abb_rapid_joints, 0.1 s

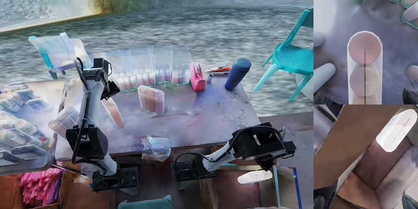R joints -86 111 60 -32 -3 -27, 35 -539 -22, 6 -10 -99, -86 -52 0, 91. L joints -3 97 100 -77 -10 -32, 359 213 230, 28 17 -95, 51 -86 -1, 92. Camera -148 -11 941, 52 -3 -85, -10 -99 -3
T_ROB_R: MoveAbsJ [-85.8,111.4,59.5,-32.5,-2.8,-26.6], vmax, fine, tool0;
T_ROB_R: g_MoveTo 91.1;
T_ROB_L: MoveAbsJ [-3.2,97.1,99.8,-77.3,-10.5,-32.3], vmax, fine, tool0;
T_ROB_L: g_MoveTo 91.8;

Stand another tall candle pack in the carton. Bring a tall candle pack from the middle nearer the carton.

T_ROB_R: MoveAbsJ [-79.0,98.5,56.9,-42.1,-4.4,-32.0], vmax, fine, tool0;
T_ROB_R: g_MoveTo 91.8;
